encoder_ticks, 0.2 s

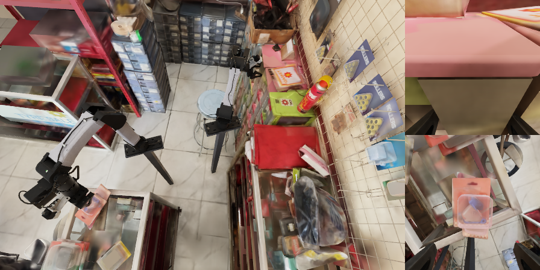R joints -49 92 84 -66 -1 -6, 231 -490 457, 19 -19 -96, -69 -72 0, 92. L joints 149 152 88 23 73 40, -350 629 250, 31 93 -21, 95 -32 -1, 78. Camera 466 -26 1313, -39 11 -91, 28 96 0
1487,3095,3008,1298,2037,1984,92,3743,3775,3054,2311,2874,2505,78

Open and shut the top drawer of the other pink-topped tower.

1487,3095,3008,1298,2037,1984,92,3743,3775,3055,2304,2868,2511,77
